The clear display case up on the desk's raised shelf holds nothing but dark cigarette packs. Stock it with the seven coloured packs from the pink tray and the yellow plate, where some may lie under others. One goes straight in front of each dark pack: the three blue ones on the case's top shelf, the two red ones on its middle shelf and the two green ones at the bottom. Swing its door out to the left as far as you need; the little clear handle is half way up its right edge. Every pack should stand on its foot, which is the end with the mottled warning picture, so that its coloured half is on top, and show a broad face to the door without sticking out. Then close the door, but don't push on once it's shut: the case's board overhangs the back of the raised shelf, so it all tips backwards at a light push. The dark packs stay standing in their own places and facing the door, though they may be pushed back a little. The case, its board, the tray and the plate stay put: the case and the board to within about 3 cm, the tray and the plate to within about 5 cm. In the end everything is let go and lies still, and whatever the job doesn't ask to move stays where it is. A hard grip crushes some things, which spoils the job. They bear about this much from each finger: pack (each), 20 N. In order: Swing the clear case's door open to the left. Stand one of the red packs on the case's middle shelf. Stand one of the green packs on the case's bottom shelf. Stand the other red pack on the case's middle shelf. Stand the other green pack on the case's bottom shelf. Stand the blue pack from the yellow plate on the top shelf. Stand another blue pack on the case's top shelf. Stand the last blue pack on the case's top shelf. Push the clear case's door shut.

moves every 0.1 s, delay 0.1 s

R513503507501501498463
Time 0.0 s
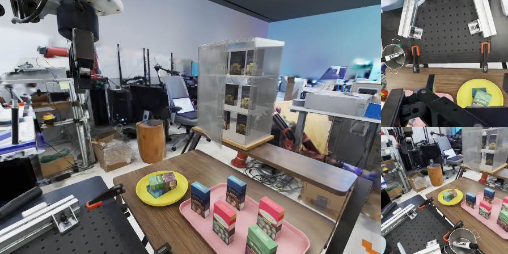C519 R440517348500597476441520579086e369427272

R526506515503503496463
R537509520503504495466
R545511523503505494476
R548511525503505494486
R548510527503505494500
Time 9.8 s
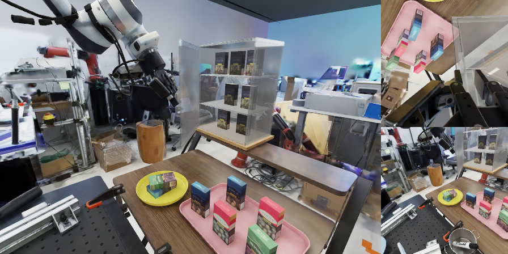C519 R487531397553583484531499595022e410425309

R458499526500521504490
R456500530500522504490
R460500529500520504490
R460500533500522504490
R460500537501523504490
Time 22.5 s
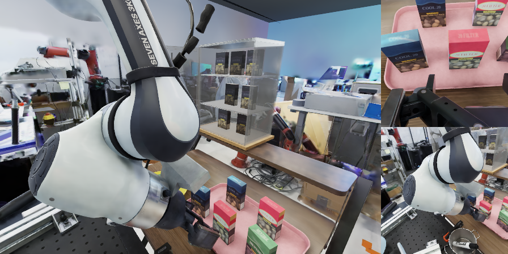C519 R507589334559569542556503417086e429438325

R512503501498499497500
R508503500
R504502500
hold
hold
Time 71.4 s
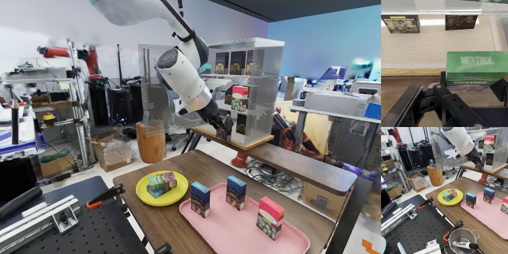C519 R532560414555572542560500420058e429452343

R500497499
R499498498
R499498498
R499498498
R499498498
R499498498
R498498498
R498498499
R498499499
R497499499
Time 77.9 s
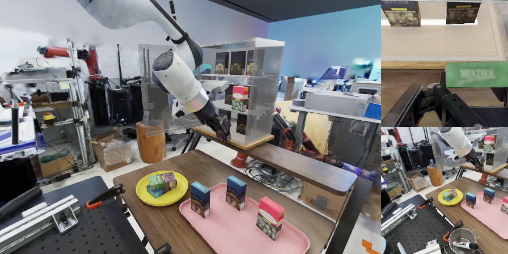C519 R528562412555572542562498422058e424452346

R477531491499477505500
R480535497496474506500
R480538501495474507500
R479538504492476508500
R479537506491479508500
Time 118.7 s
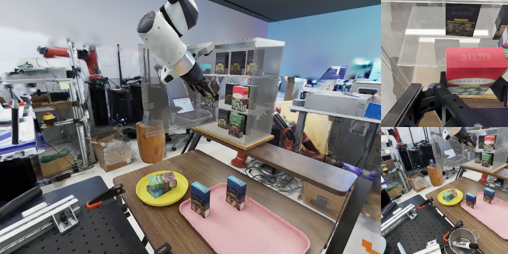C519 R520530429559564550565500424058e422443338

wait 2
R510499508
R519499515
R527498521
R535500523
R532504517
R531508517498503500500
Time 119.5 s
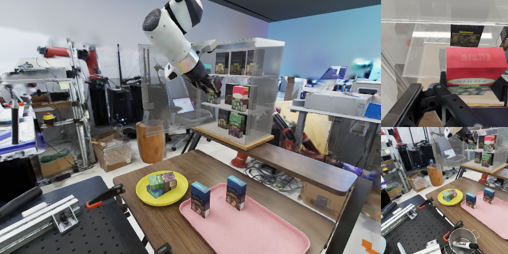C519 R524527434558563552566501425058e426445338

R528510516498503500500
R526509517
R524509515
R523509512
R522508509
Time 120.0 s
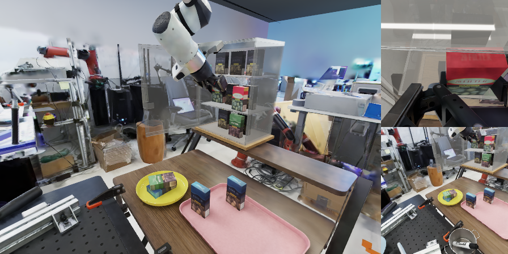C519 R530528439558563551566501425058e433453341

R518511506
R514514503
R511517502
R509516501
R509512500
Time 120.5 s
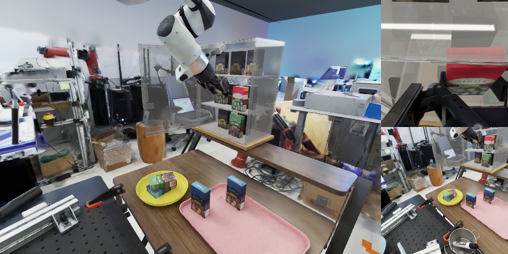C519 R532529441559563551565500424058e436457343

R509509500
R509507501
R509506501
R509506500
R508506500
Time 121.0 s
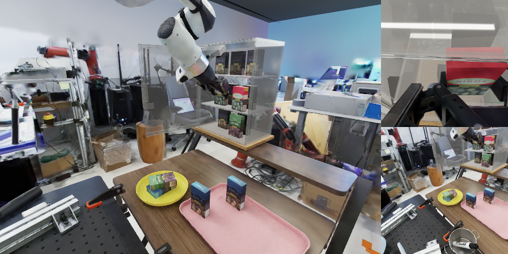C519 R532531442559563551565500424058e436458343

R507504500
R505500500
R502500500
hold
hold
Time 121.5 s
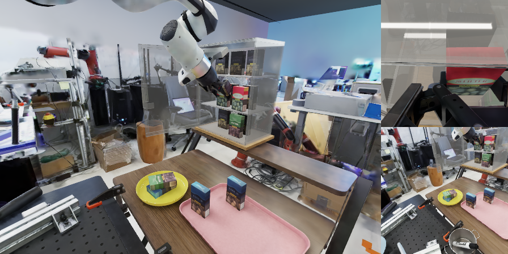C519 R535532442560564549564500423058e438461344

R498500500
R498500500
R498500500
R498500500
R498500500
R498500500
R498500500
R498500500500499500514
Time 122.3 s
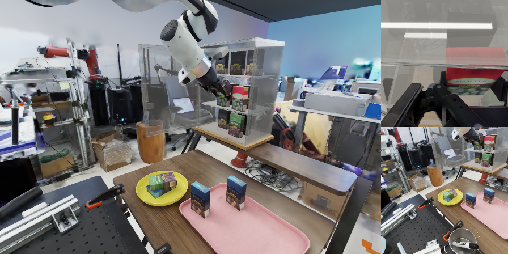C519 R535532442559564549564500423058e438461344

R498500499500499500514
R498500499500500500512
hold
hold
hold
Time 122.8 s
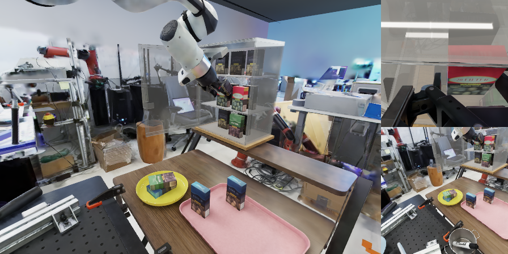C519 R535533442559564549565500424072e438461344

R500498499
R500498499
R500497499
R500497499
R499498500
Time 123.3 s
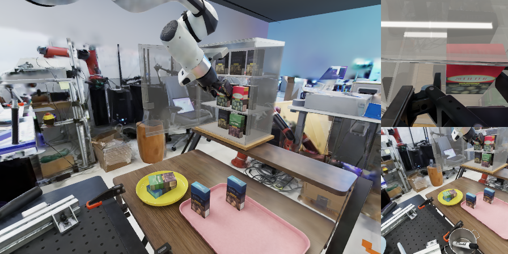C519 R535533441559564549564499423072e438461344

R498498501
R498499502
R499500502
hold
hold
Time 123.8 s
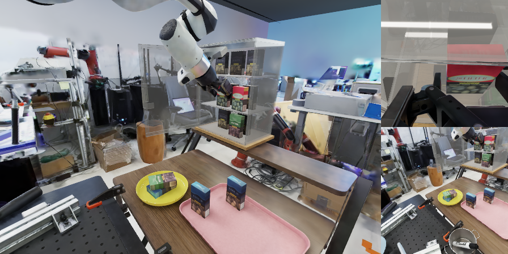C519 R534532441559564549564499423072e437460344

hold
hold
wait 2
R491494494
R482488488
R472480480
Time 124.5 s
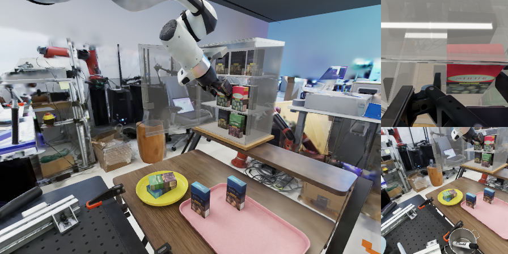C519 R534532441559563549564500423072e436459344

R464474475
R464474474
R464484470500491499500
R466496468500484496500
R472508467499478494514
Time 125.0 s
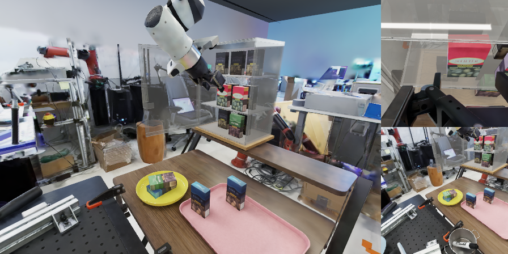C519 R525524434559562551566499425072e427446338

R475515468497474492514
R474514471494472491512
R473510475492471490500
R470503477489472489500
R469498478488473489500
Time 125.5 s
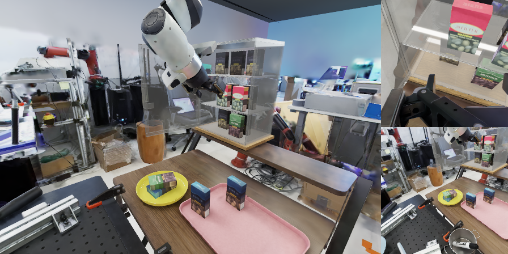C519 R519531423548561564584491446086e424435324

R467493479487474489500
R467491479487475490500
R468491478486476490500
R469490477485476490500
R470491477485477490500
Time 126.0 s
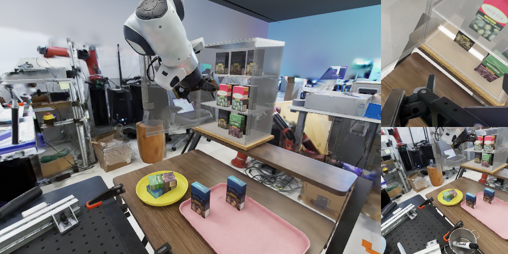C519 R509531414536567566593473477086e418428314

R470490478485477490500
R472491479485478490500
R473491479485478490500
R476491480484479489500
R477492482484479489500
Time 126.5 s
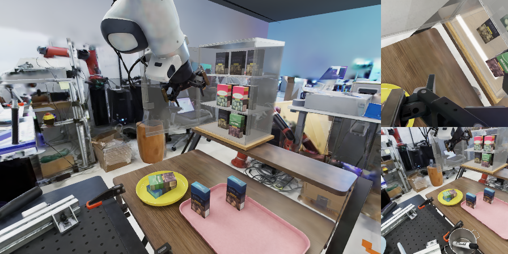C519 R498531405526576560592461510086e411424305

R479493484483479489500
R480494486483480488500
R482496487483480488500
R482497490483481487500
R483498493483481487500
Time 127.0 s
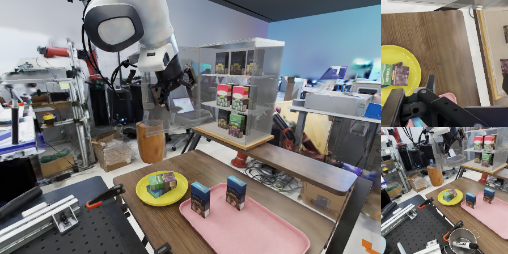C519 R489533397521585547580457541086e405422299

R484499495483481486500
R486501496483482486500
R487502498483482485500
R488504499483482485500
R489506501483482485500
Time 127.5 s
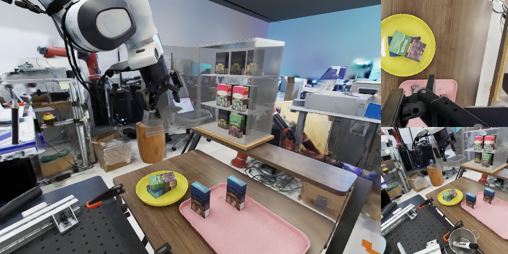C519 R481538392525591532562460567086e401421296

R490508502483481485500
R490509504483481485500
R491512505484480485500
R491515507485480486500
R491520509486479486500
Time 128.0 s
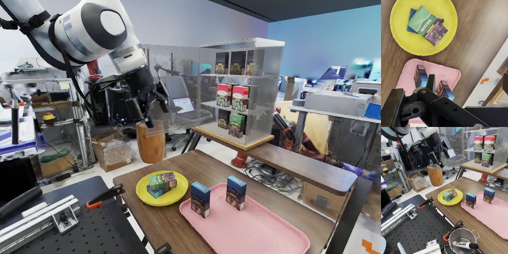C519 R474545387535592516539470587086e399421298

R491525511487478487500
R490531512488477489500
R490535513489476491500
R490539515490475492500
R490542516491475494500
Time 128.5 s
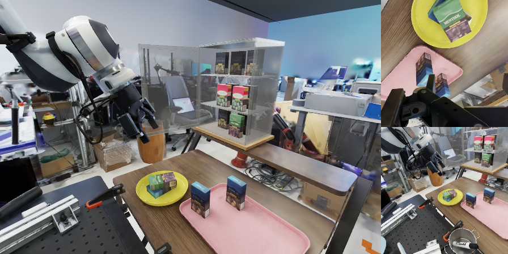C519 R469557383547588507512485598086e403422302

R493532519495480496500
R495534521496481497500
R497535524497480497500
R498536525497481497500
R500536527498484499500
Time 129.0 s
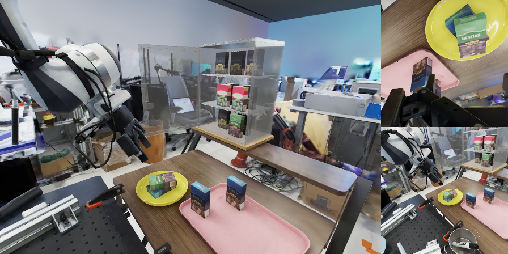C519 R466571379552585509489497599086e414425308

R502533529500487500500
R504529530501489500500
R505524529502490500500
R504520529502491500500
R503516528502492501500
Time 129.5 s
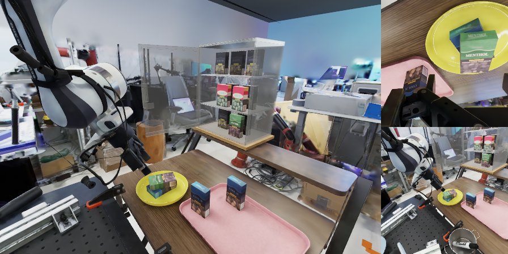C519 R466581379553584511478501598086e424430313

R503514528502493501500
R503512527502493500500
R503512526503493500500
R502512526503494500500
R502510525503494501500
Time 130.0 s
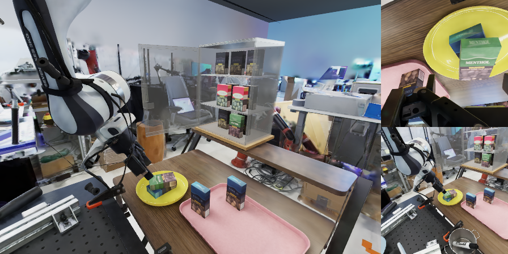C519 R467586380553584512474503597086e428433315

R501507526503495501500
R501504526503495501500
R501502525503496501500
R501501525503496501500
R501501524503496501500
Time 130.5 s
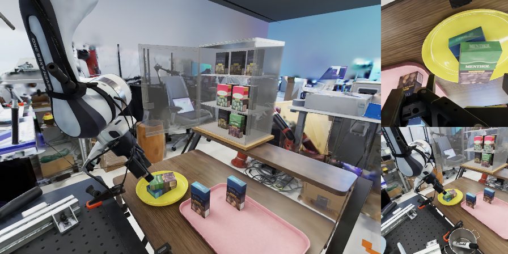C519 R467587380553584513473503596086e430434316

R501502521502496501500
R500503515502497501500
R499503508
R498502503
R498500500
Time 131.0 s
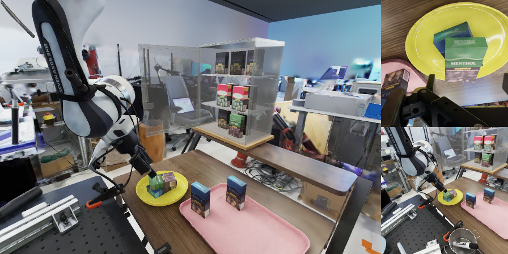C519 R468588386553583516469501595086e432436318

R499498498
R500497498
R500497498
R501497498
R501497497
R501497497
R501497498
R501497498
R508510499499501499500
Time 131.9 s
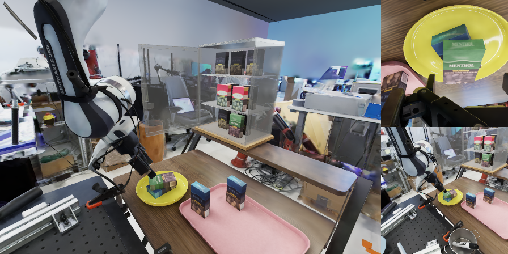C519 R467588387552584517469500595086e433436319

R516523501499502498500
R516526502
R516531505
R514533508
R511529509
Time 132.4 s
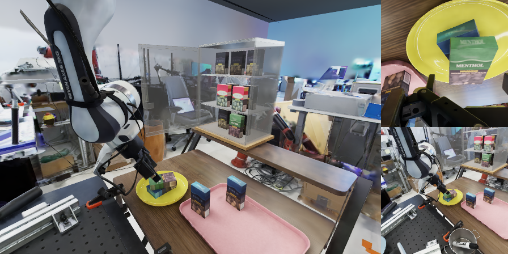C519 R472592385553583516470500596086e436439320

R509524508
R506518508499501500482
R504513507499500499482
R502510506499500499484
R501509504499500499494
